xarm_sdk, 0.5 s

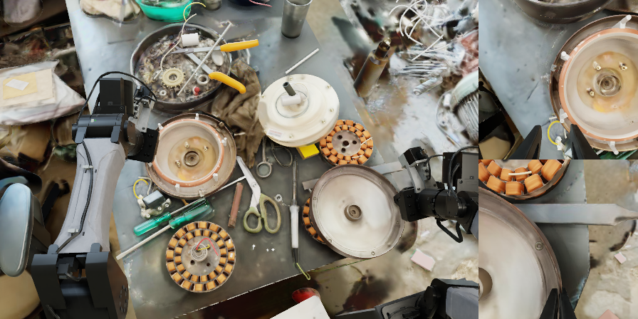R 238 -342 46, 42 14 -90, -1 -99 -16, 4. L 495 183 122, 32 -11 -94, -46 -88 -6, 31. Camera 77 84 924, 37 -11 -92, -28 -96 0
right.set_servo_cartesian([238.1, -342.5, 45.9, -169.7, -24.2, -4.8])
right.set_gripper_position(32)
left.set_servo_cartesian([494.8, 183.0, 122.5, -176.6, -19.8, -28.9])
left.set_gripper_position(286)

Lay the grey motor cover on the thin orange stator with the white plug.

right.set_servo_cartesian([236.4, -342.0, 45.2, -169.6, -23.8, -5.0])
right.set_gripper_position(0)
left.set_servo_cartesian([504.4, 172.5, 119.5, -176.8, -20.9, -30.4])
left.set_gripper_position(276)
